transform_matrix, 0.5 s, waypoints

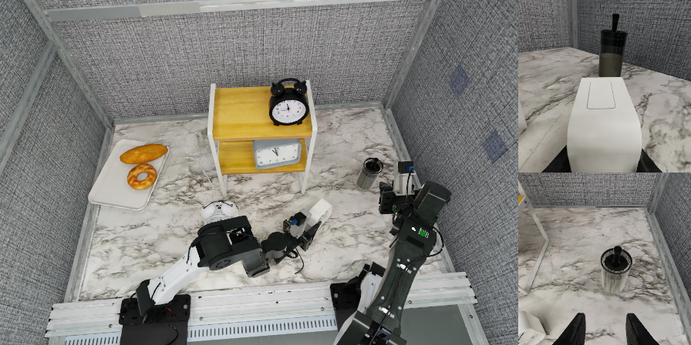R 245 -377 219, 88 -1 -48, -1 -100 1, 33. L 233 -185 47, 62 -79 -4, -78 -62 8, 42. Camera -182 -6 997, 54 -2 -84, -6 -100 -2
right matrix: 0.477 -0.011 0.879 0.245 0.003 -1.000 -0.014 -0.377 0.879 0.009 -0.477 0.219; gripper: 0.033
left matrix: 0.089 -0.782 0.617 0.233 0.020 -0.618 -0.786 -0.185 0.996 0.083 -0.040 0.047; gripper: 0.042

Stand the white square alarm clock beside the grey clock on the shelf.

right matrix: 0.481 -0.010 0.877 0.245 -0.001 -1.000 -0.011 -0.377 0.877 0.004 -0.481 0.219; gripper: 0.034
left matrix: 0.113 -0.804 0.583 0.228 -0.033 -0.590 -0.807 -0.185 0.993 0.072 -0.093 0.072; gripper: 0.016
